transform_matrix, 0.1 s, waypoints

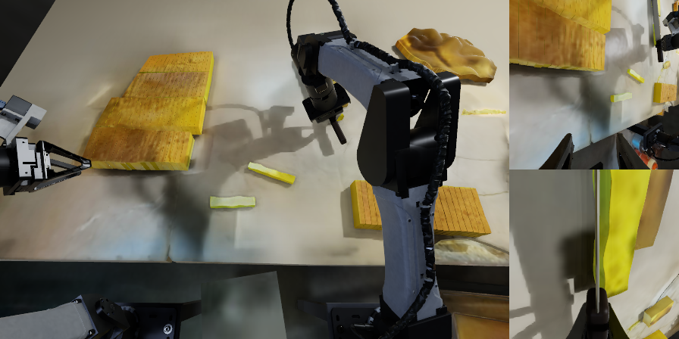R 484 -210 28, 11 -44 -89, 22 -86 45, 16. L 260 311 177, 38 -56 -74, 1 -79 61, 42. Camera 64 -7 557, 45 1 -89, 0 -100 -1
right matrix: 0.969 0.219 0.112 0.484 0.246 -0.864 -0.439 -0.210 0.001 0.453 -0.892 0.028; gripper: 0.016
left matrix: 0.926 0.008 0.377 0.260 0.236 -0.792 -0.563 0.311 0.294 0.610 -0.735 0.177; gripper: 0.042

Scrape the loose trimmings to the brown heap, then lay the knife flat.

right matrix: 0.965 0.250 0.072 0.486 0.256 -0.859 -0.443 -0.236 -0.049 0.446 -0.894 0.025; gripper: 0.000
left matrix: 0.923 0.008 0.385 0.259 0.241 -0.790 -0.564 0.311 0.300 0.613 -0.731 0.176
